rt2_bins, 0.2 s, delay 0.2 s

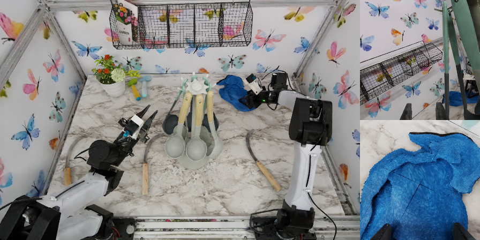R 584 -278 22, 56 54 -63, 69 -73 0, 67. L 294 131 305, 72 -61 33, -49 -78 -38, 22. Camera -106 31 835, 56 1 -83, 0 -100 -2

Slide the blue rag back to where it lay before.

0 128 128 128 130 129 128 68 128 128 128 128 128 128 192
